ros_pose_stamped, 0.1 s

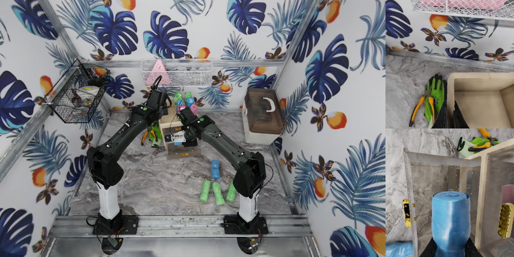R 354 -16 199, 32 31 -89, 91 16 38, 27. L 521 129 274, 81 15 -57, 18 -98 -1, 8. Camera -116 -58 886, 62 0 -78, 0 -100 0
right_pose: {position: {x: 0.3542, y: -0.0163, z: 0.1988}, orientation: {x: 0.608, y: 0.760, z: 0.227, w: 0.031}}
right_gripper: {position: 0.0274}
left_pose: {position: {x: 0.5210, y: 0.1293, z: 0.2741}, orientation: {x: -0.883, y: -0.079, z: -0.461, w: 0.045}}
left_gripper: {position: 0.0080}

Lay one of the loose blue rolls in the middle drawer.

right_pose: {position: {x: 0.3608, y: -0.0142, z: 0.1879}, orientation: {x: 0.606, y: 0.760, z: 0.234, w: 0.037}}
right_gripper: {position: 0.0000}
left_pose: {position: {x: 0.5208, y: 0.1290, z: 0.2741}, orientation: {x: -0.883, y: -0.079, z: -0.461, w: 0.045}}
left_gripper: {position: 0.0000}
